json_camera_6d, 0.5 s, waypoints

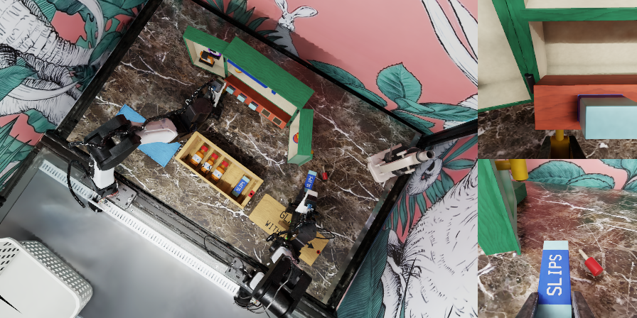R 232 106 1159, 30 -86 42, 95 31 -5, 26. L -58 -233 1206, 52 -64 56, 81 59 -8, 14. Camera 1229, 0 -12 -99
{"right": {"position": [0.232, 0.106, 1.159], "rotation": [0.092, -0.414, -0.906, 0.950, 0.310, -0.046], "gripper": 0.026}, "left": {"position": [-0.058, -0.233, 1.206], "rotation": [0.278, -0.490, -0.826, 0.806, 0.587, -0.077], "gripper": 0.014}}

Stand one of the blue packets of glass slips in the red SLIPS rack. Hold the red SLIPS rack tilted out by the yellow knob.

{"right": {"position": [0.166, 0.138, 1.119], "rotation": [0.135, -0.456, -0.880, 0.939, 0.343, -0.034], "gripper": 0.016}, "left": {"position": [-0.059, -0.231, 1.219], "rotation": [0.279, -0.486, -0.828, 0.806, 0.587, -0.073], "gripper": 0.000}}
